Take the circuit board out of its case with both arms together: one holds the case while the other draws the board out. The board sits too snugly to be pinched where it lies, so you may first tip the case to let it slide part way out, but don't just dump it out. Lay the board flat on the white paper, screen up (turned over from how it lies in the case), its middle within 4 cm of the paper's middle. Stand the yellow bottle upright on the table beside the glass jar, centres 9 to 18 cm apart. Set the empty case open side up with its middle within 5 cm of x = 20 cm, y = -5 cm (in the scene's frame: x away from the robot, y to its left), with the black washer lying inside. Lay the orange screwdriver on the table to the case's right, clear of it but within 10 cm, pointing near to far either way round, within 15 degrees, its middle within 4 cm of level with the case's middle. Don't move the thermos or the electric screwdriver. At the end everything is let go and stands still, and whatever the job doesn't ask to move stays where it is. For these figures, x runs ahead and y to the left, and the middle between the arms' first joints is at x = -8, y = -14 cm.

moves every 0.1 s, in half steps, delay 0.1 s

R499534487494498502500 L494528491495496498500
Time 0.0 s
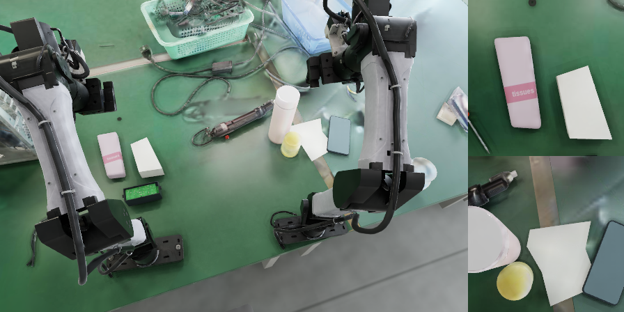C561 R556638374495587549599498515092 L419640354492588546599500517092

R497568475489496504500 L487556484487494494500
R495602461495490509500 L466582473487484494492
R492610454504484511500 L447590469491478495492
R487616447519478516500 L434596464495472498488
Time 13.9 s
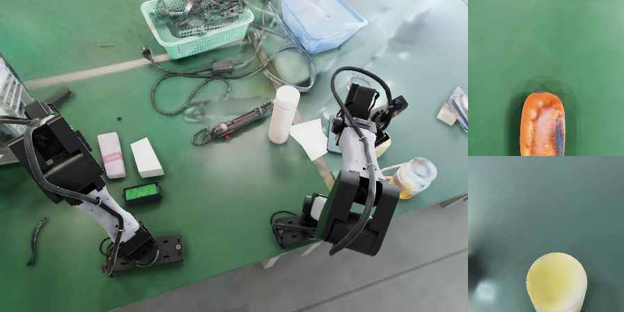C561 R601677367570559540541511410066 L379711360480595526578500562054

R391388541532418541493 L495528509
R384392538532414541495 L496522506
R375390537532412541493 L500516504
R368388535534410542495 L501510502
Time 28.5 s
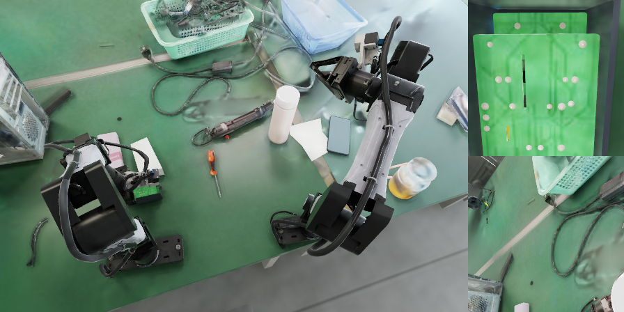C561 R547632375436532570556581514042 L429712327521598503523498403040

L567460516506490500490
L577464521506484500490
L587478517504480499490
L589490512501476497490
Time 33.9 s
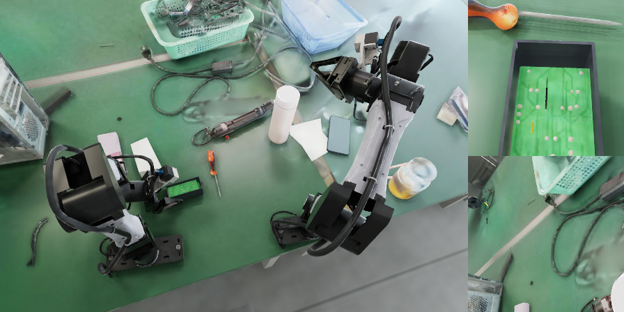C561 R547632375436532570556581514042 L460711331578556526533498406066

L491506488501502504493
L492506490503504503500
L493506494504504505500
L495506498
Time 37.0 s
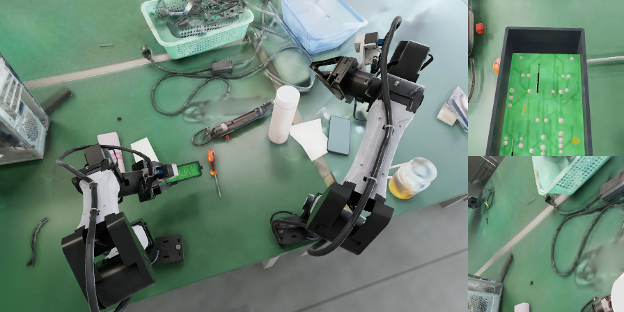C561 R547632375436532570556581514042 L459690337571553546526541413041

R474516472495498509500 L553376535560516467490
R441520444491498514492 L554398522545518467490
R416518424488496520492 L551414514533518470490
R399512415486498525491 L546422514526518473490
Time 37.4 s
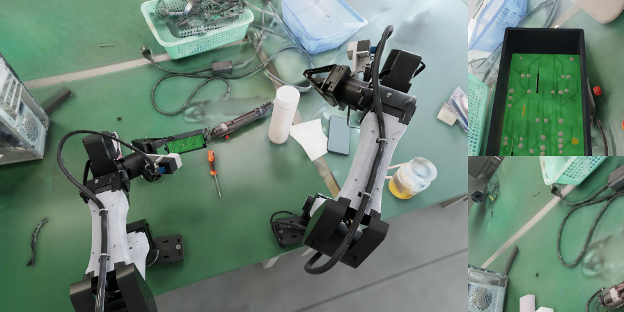C561 R540633369433531568554583516036 L464670348574526562522578441041

R398512418481502527494 L543428517525518477490
R409516435471508531492 L539432523526518483490
R425516452468514532494 L536440531525516486490
R440526479466522529492 L534438542532512489490
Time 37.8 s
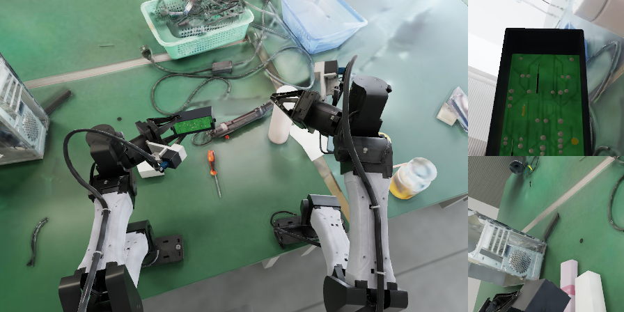C561 R519631350422522559543586525025 L470654353580503560523591466041

R448530495468526523494 L535430551540510493490
R444532511473532519492 L535430551543508494490
R437532521476534516494 L531424552545506495490
R429528526482536514494 L524438540537504496490
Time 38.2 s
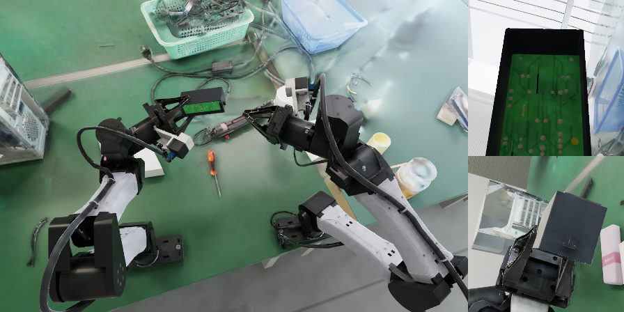C561 R503632341415517550530593519014 L476643360583484553523597492041

R423530535483536511500 L516458530526502496490
R444530537487534505500 L509476518514500499490
R465526537490532502500 L506484515
R491518532494526502500 L504484509
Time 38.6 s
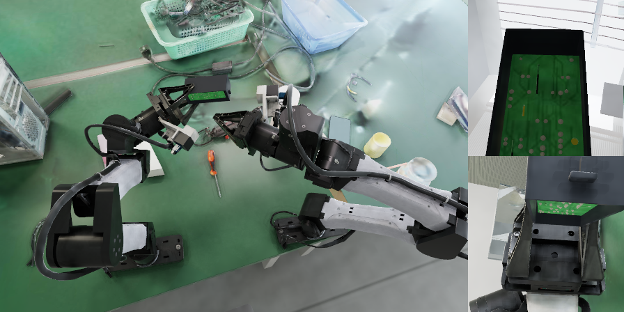C561 R489633341417514554524596512009 L478638363583476550524597505041

R501514525496518501500 L504484509
R507516519497514499500 L504484509
R505516513497510499500 L504484509
R503516512497508497500 L501490508
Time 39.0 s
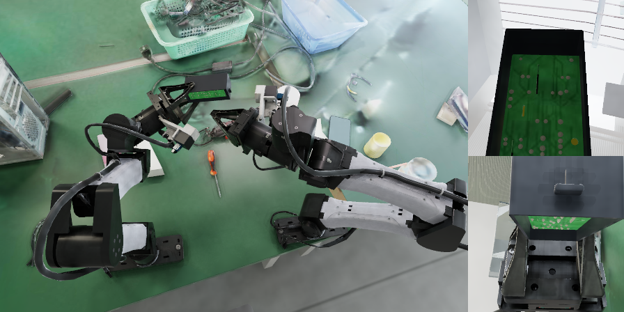C561 R488633343421514559524597510009 L479637363583475549525597506041

R502516510497506499500 L500498506
R501512508
R500510506
R500504504
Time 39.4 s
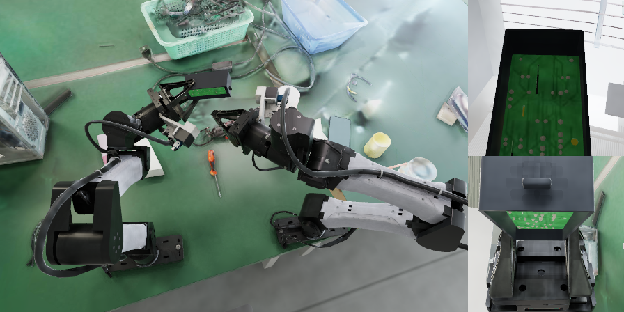C561 R488634344422514561524597508009 L479636364583475549524597507041

R501502504
hold
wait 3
R496502501
R493504505499500498500
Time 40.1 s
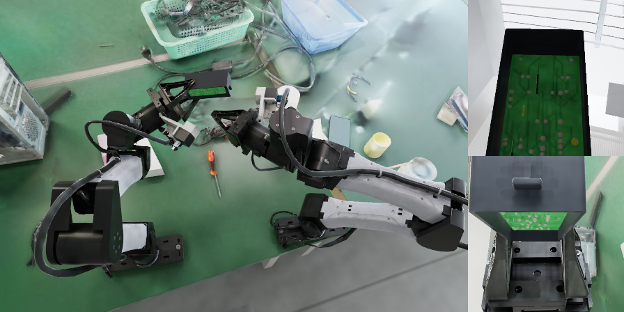C561 R488635345422515561524597508009 L479636364583475549524597507041

R486510514
R483512522
R481512527
R478514526
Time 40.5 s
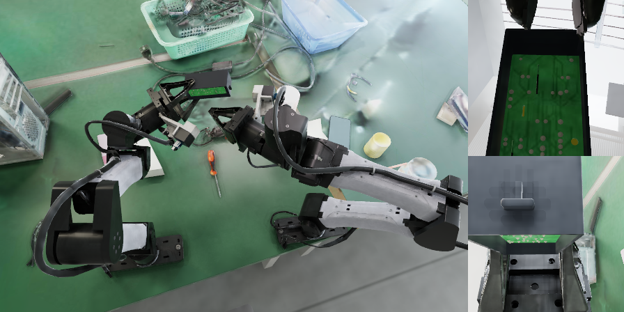C561 R486636348424515563525597507009 L479636364583475549524597507041

R475514525
R475514525500494496500
R478510522501494497500
R480506521504494499500
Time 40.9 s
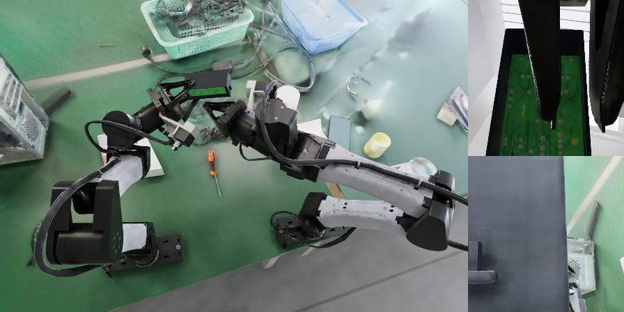C561 R483638353424516563525597506009 L479636364583475549524597507041

R485504512504494499500
R490500508503494497500
R494500502503496497500 L500500500503500503490
R496498500 L502500499508498503490
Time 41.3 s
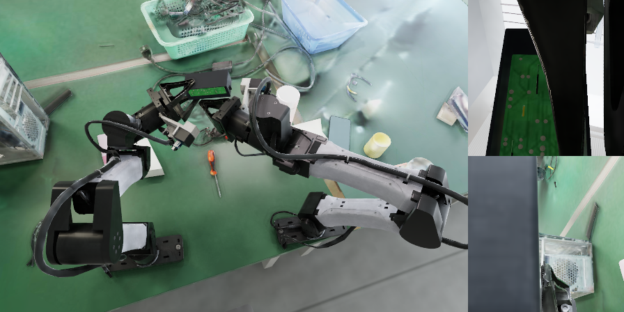C561 R481640356424517563525597505009 L479636365583475549524597507041

R497492499 L502500499517496510490
R497494499 L501502497528492517490
R497494499 L499500498537488522490
R497494499 L501500497545486525490
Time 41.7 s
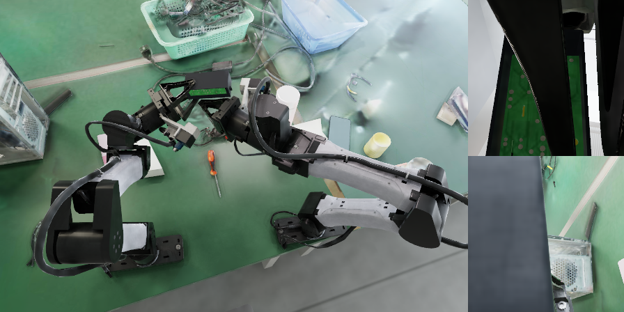C561 R480640356424517563525597505009 L479636365584475549519597516041

R497494499 L499500498545486527490
R499494498 L499502498545486525490
R500494500 L499500498536490520490
R500494500 L499502498527492515490
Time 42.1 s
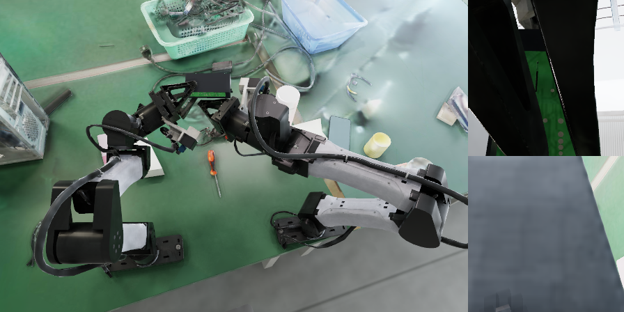C561 R480640356423517562526596507009 L479636365584475549506593537041

R500494500 L500502500517496510490
R501494502 L499502498509496507490
R501494502 L499500498506498504490
R501494502
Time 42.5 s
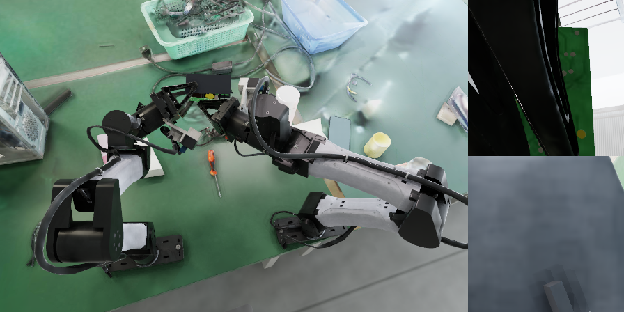C561 R480640356423517561527596507009 L479636365584476549500590544041

R501494502 L500498496
R501494502 L500498496
R501494502 L500498496
R501494502 L500498496
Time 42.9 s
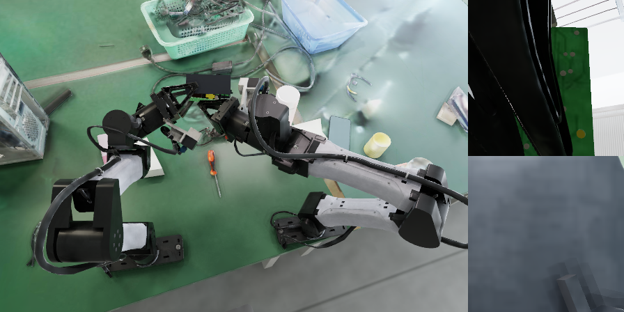C561 R480640356423517561527596507009 L479636365584476549499589545041

R501494502 L500498496
R501494502 L500498496
R501494502 L500498496
R501496502
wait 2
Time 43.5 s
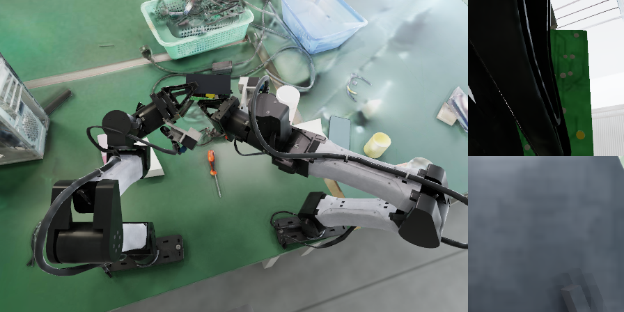C561 R480640356423516561526596507009 L479636365584475549499589546041

hold
R502502499
R501504497
R500504496
R501504493
R501504493
R502504495
R502504495 L500502500492502497490
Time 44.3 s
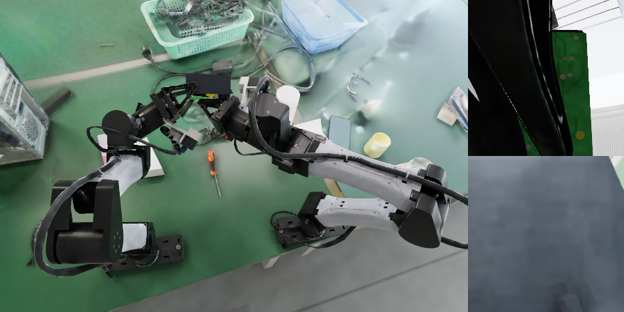C561 R480639356423516562526596507009 L479636365584475549499589546041

R502504495 L500504500486504493490
R502504495 L500504500470510484490
R500506496 L500504500455514475490
R500508494 L500504500445516470490
